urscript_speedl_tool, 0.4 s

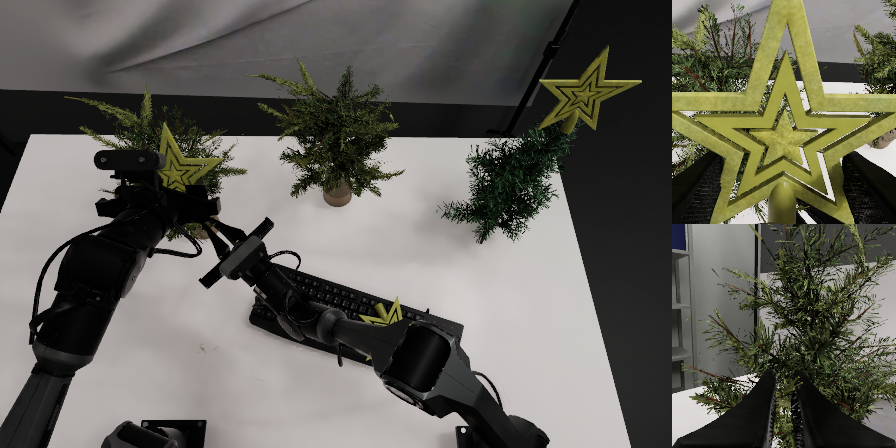R -221 729 364, -74 -18 65, 67 -1 75, 10. L -239 585 357, 0 61 80, 100 -1 1, 68. Camera 978, 1 89 45, 100 -1 0

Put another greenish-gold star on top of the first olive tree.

speedl(in_tool([0.000, 0.000, 0.000, 0.00, 0.00, 0.00]), a=5) # right
rq_move(255) # right
speedl(in_tool([0.003, 0.001, -0.002, 0.01, 0.00, 0.01]), a=5) # left
rq_move(183) # left
